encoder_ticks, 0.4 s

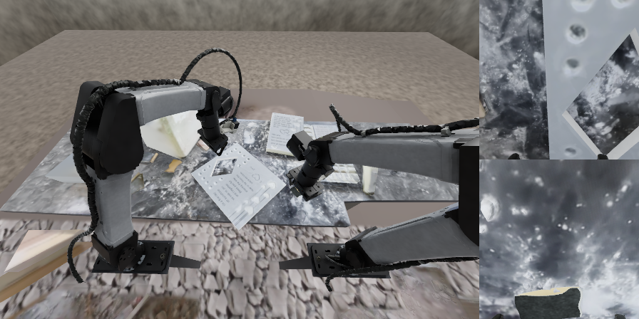R joints 26 91 46 -47 0 89, 209 -207 24, -3 -1 -100, -89 -46 3, 67. L joints -30 123 100 -67 0 17, 357 102 71, 0 0 -100, -74 -68 0, 48. Camera -30 2 565, 57 1 -82, 2 -100 0
2349,3084,2574,1512,2047,3060,67,1704,3445,3187,1285,2045,2244,48

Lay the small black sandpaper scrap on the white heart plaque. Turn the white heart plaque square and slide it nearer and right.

2345,3104,2554,1564,2050,3051,66,1705,3485,3137,1360,2043,2249,48
